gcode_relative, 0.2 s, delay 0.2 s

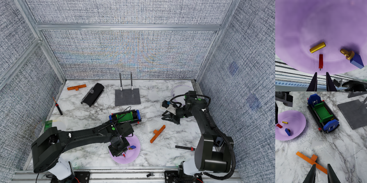R 288 -212 170, 18 73 -66, 97 -25 0, 22. L 118 25 57, -15 -20 -97, 55 -83 8, 14. Camera -126 -51 887, 65 -1 -76, -1 -100 1

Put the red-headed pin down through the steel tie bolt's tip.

T1 G91 G1 X0.0 Y0.0 Z0.0 A0.0 B0.0 C0.0 S21.4
T2 G91 G1 X0.4 Y0.4 Z0.1 A-0.2 B0.0 C0.0 S14.0
